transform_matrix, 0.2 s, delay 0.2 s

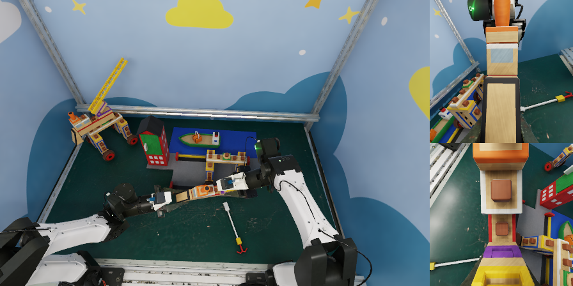R 249 -128 210, 6 73 -68, 90 25 35, 31. L 218 11 194, 27 -96 -4, -91 -24 -35, 31. Camera -115 -76 901, 62 -1 -78, 3 -100 3
right matrix: -0.426 0.903 0.057 0.249 0.635 0.253 0.730 -0.128 0.645 0.347 -0.681 0.210; gripper: 0.031
left matrix: -0.325 -0.907 0.270 0.218 -0.134 -0.238 -0.962 0.011 0.936 -0.348 -0.045 0.194; gripper: 0.031

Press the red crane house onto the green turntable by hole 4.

right matrix: -0.414 0.909 0.046 0.246 0.609 0.239 0.756 -0.125 0.676 0.341 -0.653 0.216; gripper: 0.000
left matrix: -0.298 -0.922 0.245 0.219 -0.122 -0.218 -0.968 0.012 0.947 -0.319 -0.048 0.196; gripper: 0.000
